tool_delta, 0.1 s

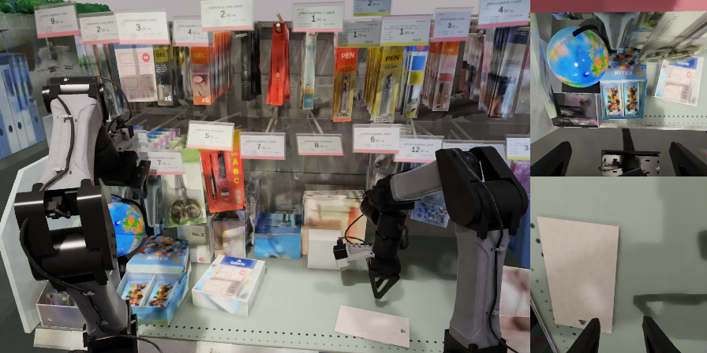R 264 581 733, -10 99 -8, 19 10 98, 41. L -294 323 711, 5 88 46, 100 -2 -8, 92. Camera 642, 0 38 93, 100 0 0

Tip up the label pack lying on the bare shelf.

R497492499505499500499
